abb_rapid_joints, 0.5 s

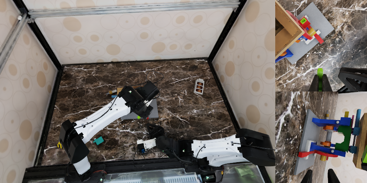R joints 77 69 21 18 43 -68, 180 -33 122, 80 46 -38, 34 18 92, 23. L joints -55 101 97 -68 -5 -12, 240 -6 194, 25 -19 -95, -66 -75 -2, 7. Camera -113 46 927, 54 -4 -84, -7 -100 0
T_ROB_R: MoveAbsJ [77.4,68.9,20.7,18.2,42.6,-68.0], vmax, fine, tool0;
T_ROB_R: g_MoveTo 22.7;
T_ROB_L: MoveAbsJ [-54.9,101.3,97.3,-68.3,-4.9,-12.5], vmax, fine, tool0;
T_ROB_L: g_MoveTo 7.0;

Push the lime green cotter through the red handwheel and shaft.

T_ROB_R: MoveAbsJ [82.8,81.5,12.4,67.9,48.9,-92.3], vmax, fine, tool0;
T_ROB_R: g_MoveTo 23.9;
T_ROB_L: g_MoveTo 0.0;
